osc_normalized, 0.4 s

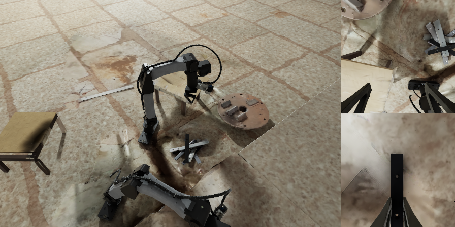R 459 -274 141, 20 19 -96, 84 -54 7, 21. L 231 385 243, 11 7 -99, 1 -100 -7, 93. Camera 408 -583 1112, -21 66 -72, 95 31 0

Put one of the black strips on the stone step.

[0.001, 0.002, 0.005, -0.002, -0.007, -0.009, 1.00, 0.000, 0.000, 0.000, 0.000, 0.000, 0.000, -1.00]
